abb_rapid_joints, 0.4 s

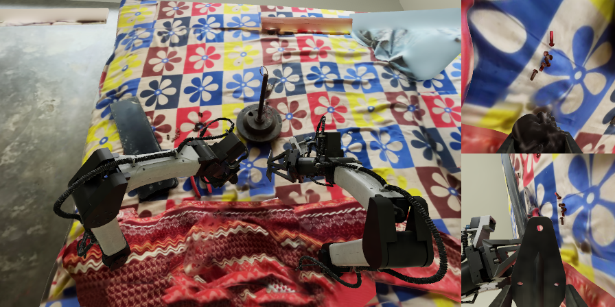R joints 5 81 42 -18 -58 36, 282 -143 128, 22 86 -45, -7 -45 -89, 45. L joints -52 101 71 -37 -8 -92, 270 2 88, 35 -23 -91, 58 -70 40, 39. Camera -145 -6 864, 54 0 -84, 4 -100 2
T_ROB_R: MoveAbsJ [4.7,80.8,41.5,-17.7,-57.5,35.5], vmax, fine, tool0;
T_ROB_R: g_MoveTo 45.4;
T_ROB_L: MoveAbsJ [-52.3,101.2,71.3,-36.7,-8.1,-91.6], vmax, fine, tool0;
T_ROB_L: g_MoveTo 38.8;

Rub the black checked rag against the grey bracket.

T_ROB_R: MoveAbsJ [11.4,89.2,32.8,32.2,-61.9,67.6], vmax, fine, tool0;
T_ROB_R: g_MoveTo 0.0;
T_ROB_L: MoveAbsJ [-49.2,92.2,64.8,-25.6,-9.9,-96.1], vmax, fine, tool0;
T_ROB_L: g_MoveTo 0.0;
